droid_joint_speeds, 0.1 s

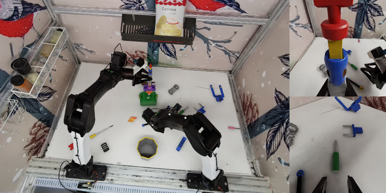R joints 49 118 71 -48 61 97, 334 -150 63, 61 -62 -49, -71 -70 -1, 29. L joints -15 116 96 -12 65 31, 451 21 253, 11 -96 -26, -99 -11 -1, 18. Camera -92 14 935, 53 3 -85, 8 -100 1

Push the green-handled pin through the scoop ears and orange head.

[-0.12, 0.09, -0.12, 0.42, 0.00, -0.25, 0.68, 0.00, 0.00, 0.00, 0.00, 0.00, 0.00, 1.00]
